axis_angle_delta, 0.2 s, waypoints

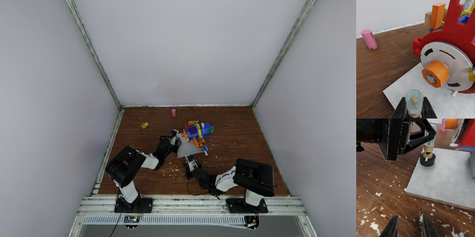R 222 14 54, 78 48 -40, 50 -86 -5, 32. L 372 72 92, 81 -47 -35, -50 -87 -1, 21. Camera -130 49 910, 64 2 -77, 0 -100 -2

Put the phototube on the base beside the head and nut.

right gripper: 3.1
left position: 0.1 0.2 -0.2; rotation: 0.02 -0.08 -1.00 4.7; gripper: 0.8
